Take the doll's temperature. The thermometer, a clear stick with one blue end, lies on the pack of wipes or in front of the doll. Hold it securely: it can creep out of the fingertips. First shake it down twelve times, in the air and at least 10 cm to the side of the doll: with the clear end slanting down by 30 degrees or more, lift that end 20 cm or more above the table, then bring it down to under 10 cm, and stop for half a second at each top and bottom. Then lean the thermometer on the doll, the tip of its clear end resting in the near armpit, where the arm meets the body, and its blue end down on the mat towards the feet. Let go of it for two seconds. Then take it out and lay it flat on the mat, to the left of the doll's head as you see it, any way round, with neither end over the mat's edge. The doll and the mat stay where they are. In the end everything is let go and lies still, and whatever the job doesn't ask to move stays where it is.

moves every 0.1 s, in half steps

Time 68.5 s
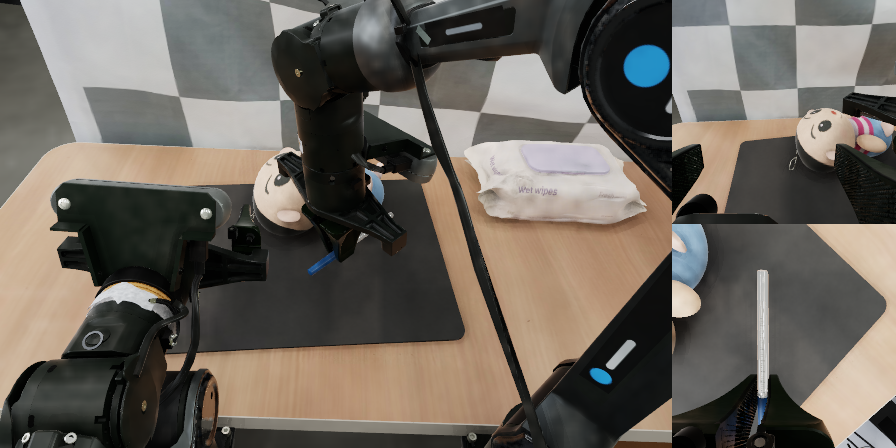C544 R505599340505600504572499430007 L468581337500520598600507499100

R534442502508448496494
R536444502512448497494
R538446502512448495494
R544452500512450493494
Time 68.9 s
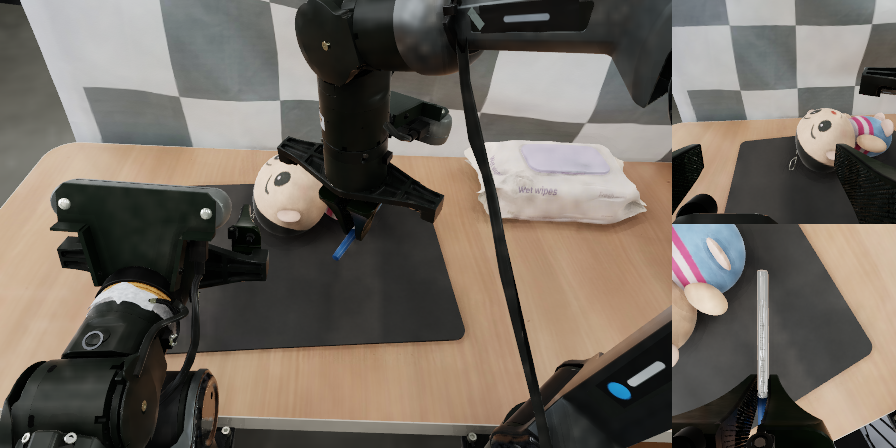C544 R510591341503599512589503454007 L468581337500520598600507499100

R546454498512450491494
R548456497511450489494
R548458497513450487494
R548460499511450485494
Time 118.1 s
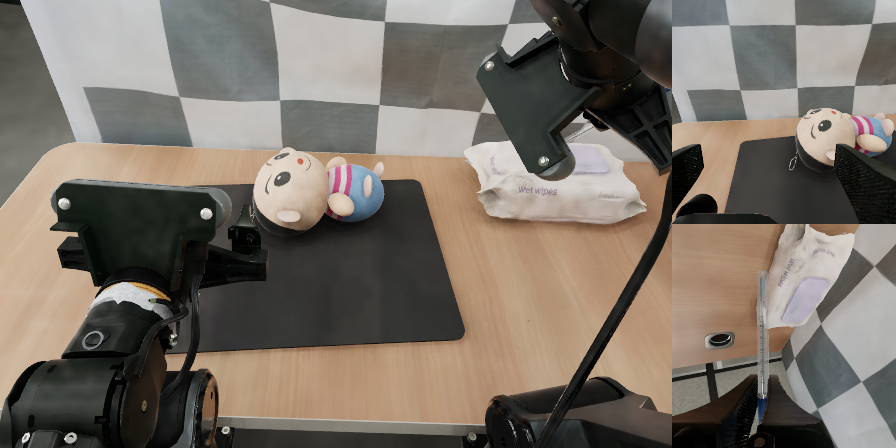C544 R570561350557569546467468589007 L468581337500520598600507499100

R506580532476510501494
R508584532476512501494
R507570526480510501494
R507562522484508503494
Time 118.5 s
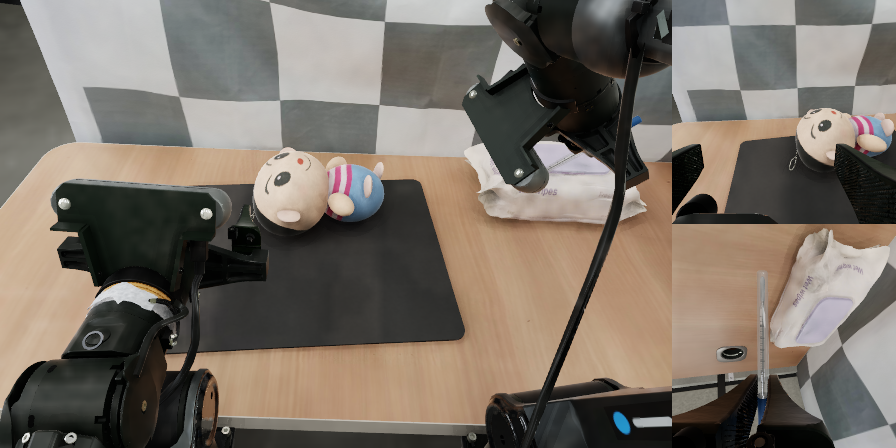C544 R571573355559574533472480594007 L468581337500520598600507499100

R507556520486506501494
R507552520486506501494
R505546516488506501494
R507538514490506501494
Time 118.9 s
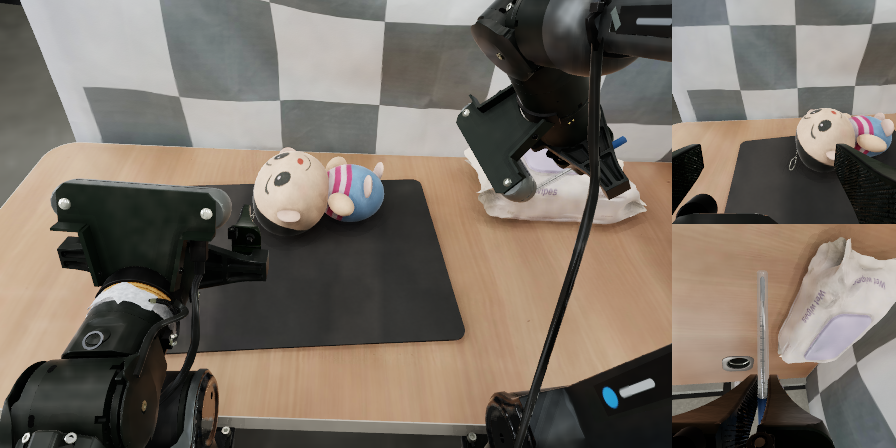C544 R571580357559576525475488596007 L468581337500520598600507499100

R505530514494504502494
R505524514496504502494
R503522512496504502494
R503522512
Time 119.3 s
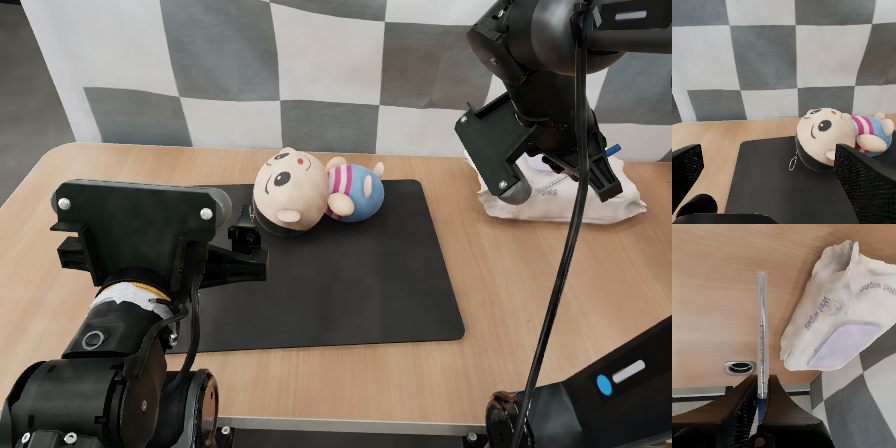C544 R572583358560577522477491597007 L468581337500520598600507499100

R503524510496504502494
R503520510
R502514508
R502510506
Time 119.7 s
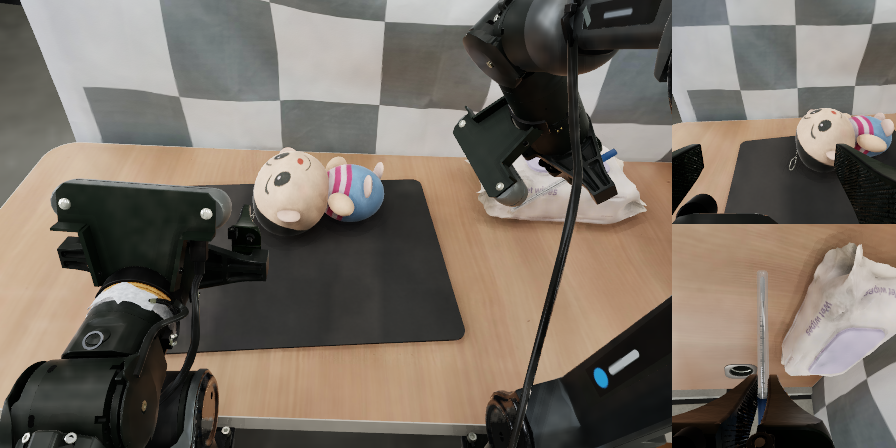C544 R572585359560578520477493597007 L468581337500520598600507499100

R502508504
R502508504
R500508504
R500506502
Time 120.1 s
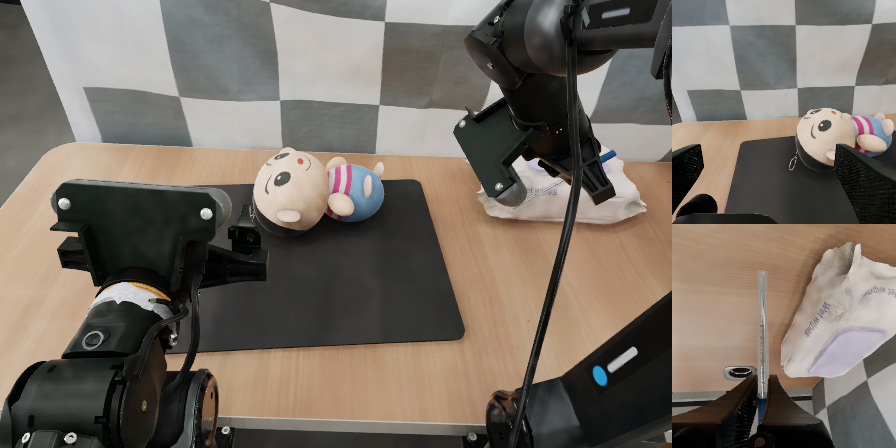C544 R572586359559578520478492597007 L468581337500520598600507499100

hold
hold
hold
R482506495499504514494
R464512494499510528494
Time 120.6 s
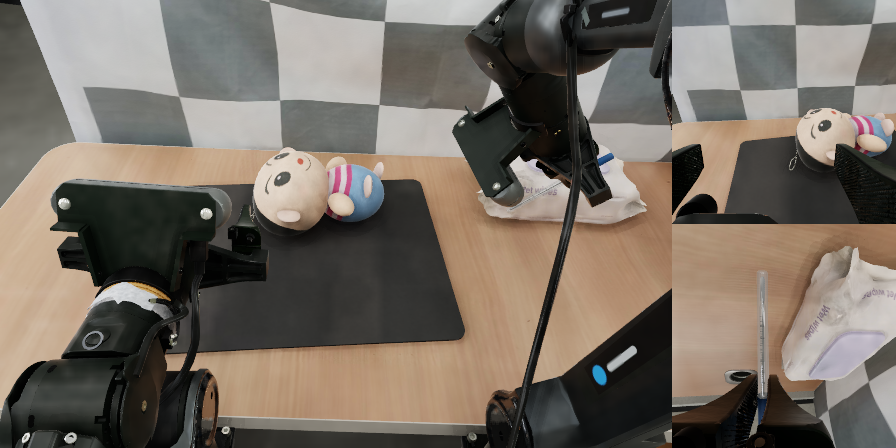C544 R571587359556580519481491598007 L468581337500520598600507499100

R448514493502514538494
R444514493502514542494
R442514493502514544494
R442512495502512544494
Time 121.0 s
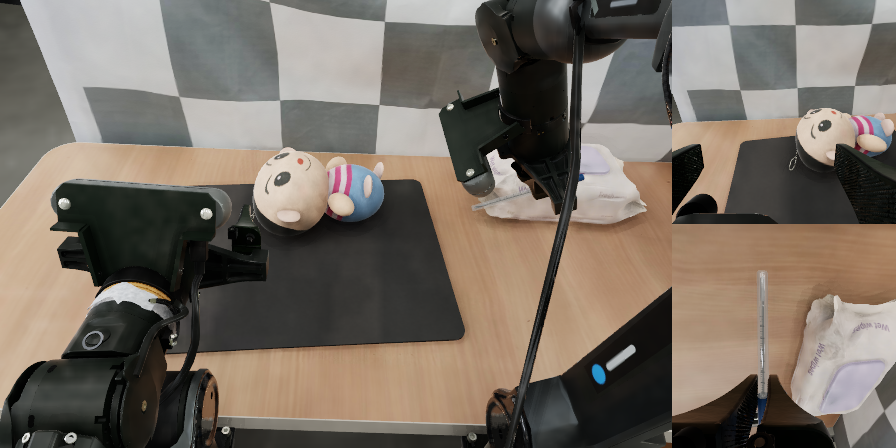C544 R562591357538591514493488599007 L468581337500520598600507499100

R442510497504512544494
R440508499506512544494
R440508501506512544494
R440508501506512546494
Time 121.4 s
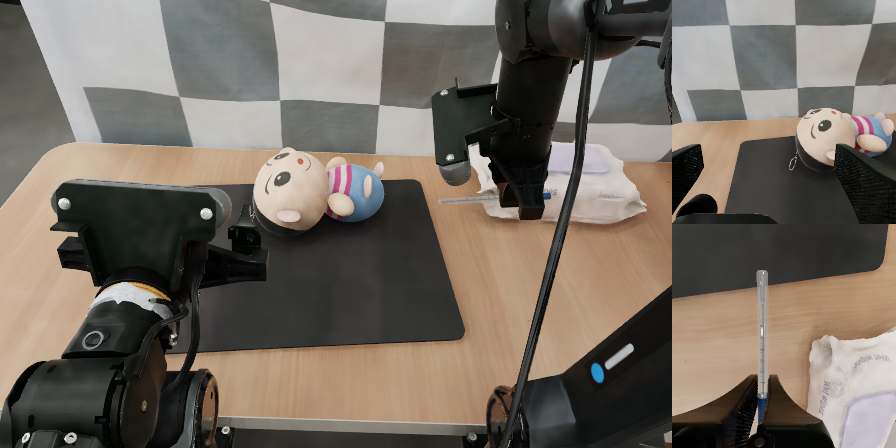C544 R553594357516598513506486599007 L468581337500520598600507499100

R440510501506512546494
R440512499506512546494
R440514499506512544494
R440514499506512544494
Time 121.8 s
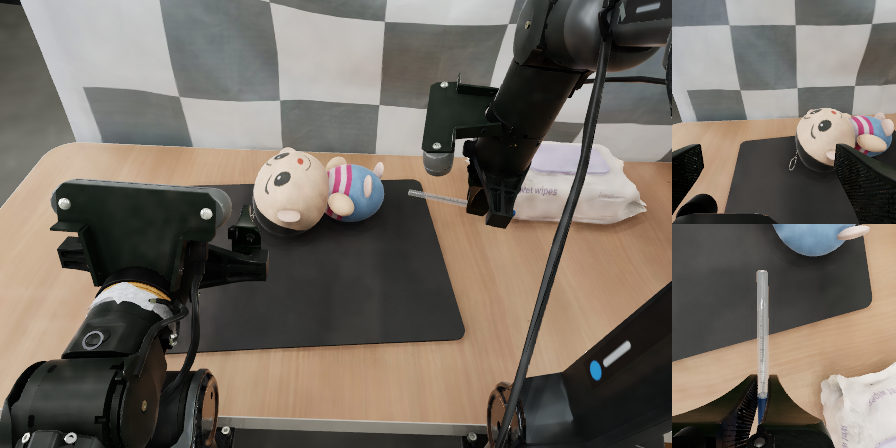C544 R544597357492599514519487597007 L468581337500520598600507499100

R440514501506514544494
R442514503506514544494
R444514503506512542494
R450514503506510538494
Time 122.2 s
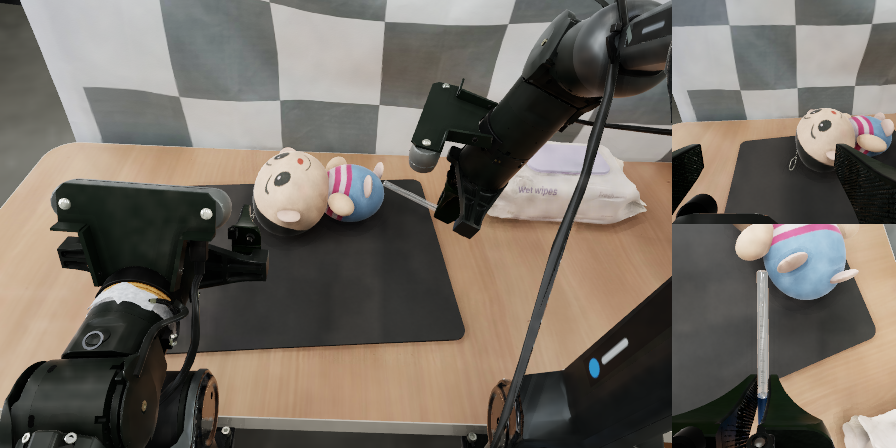C544 R535600357470594519530491595007 L468581337500520598600507499100

R460512502504508532494
R468510504503506522494
R472508503503502516494
R476508501503502512494
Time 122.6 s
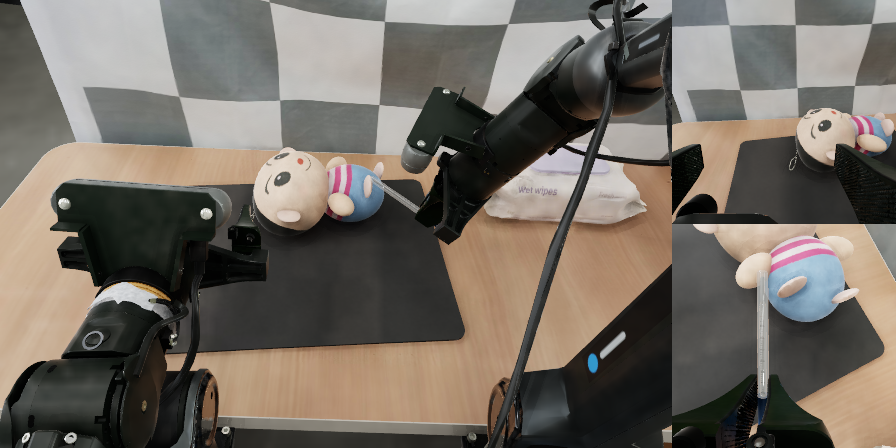C544 R530602357460589522536493593007 L468581337500520598600507499100

R478508499503500510494
R478508499500500508494
R478508499500500508494
R480506497500500506494
